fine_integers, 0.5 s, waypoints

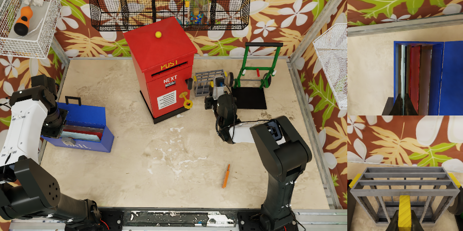R 510 -138 93, 96 16 -23, 16 -99 0, 12. L 289 445 150, 0 33 -94, 99 -12 -4, 4. Camera -5 10 855, 45 2 -89, 1 -100 -2
51049,-13823,9287,-23835,-1945,-18828,1189,28920,44499,14965,-21529,-18995,-3177,365

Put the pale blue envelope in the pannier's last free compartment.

51050,-13827,9288,-23836,-1938,-18832,20,29094,44384,13026,-21813,-19076,-2928,0
